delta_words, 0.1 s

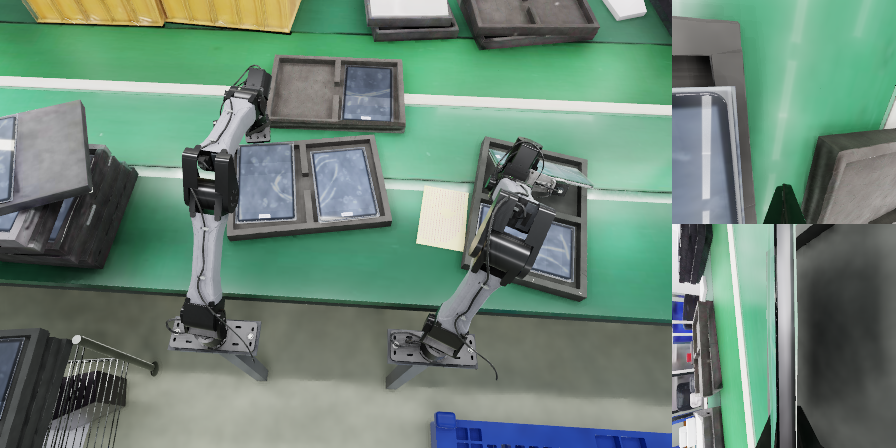R 517 850 622, 62 53 57, -17 81 -57, 9. L -214 888 778, -10 91 41, -11 -42 90, 0. Camera 963, 1 88 47, 100 -1 0

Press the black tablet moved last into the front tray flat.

R right 12 down 6 away 21 tipaway 9 tipright 3 close 9 L right 1 near 20 tipnear 1 cw 2 tipright 4
